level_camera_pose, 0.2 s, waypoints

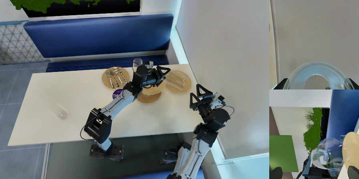R 310 644 370, -23 -2 97, 2 100 2, 92. L 178 666 494, 89 13 44, 14 -99 -1, 75. Camera 1003, 0 86 51, 100 0 0
R578661342477498597502600502092 L544667373589513544514401499075

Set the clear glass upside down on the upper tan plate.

R583665339480500598500600500092 L539662378588522543536411472034
